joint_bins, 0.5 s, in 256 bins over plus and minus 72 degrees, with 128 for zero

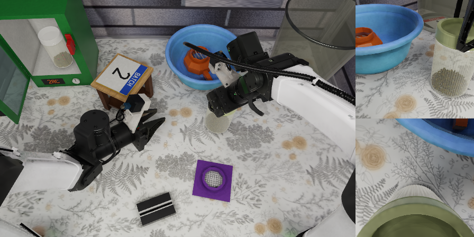R joints 21 101 79 -45 -3 -8, 381 -141 128, 34 20 -92, 50 -87 0, 81. L joints -31 96 27 57 20 3, 331 42 126, 61 -76 -22, -78 -63 2, 32. Camera -3 -2 709, 49 -2 -87, 0 -100 2

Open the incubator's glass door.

128 128 128 128 128 128 136 130 162 145 153 152 126 86
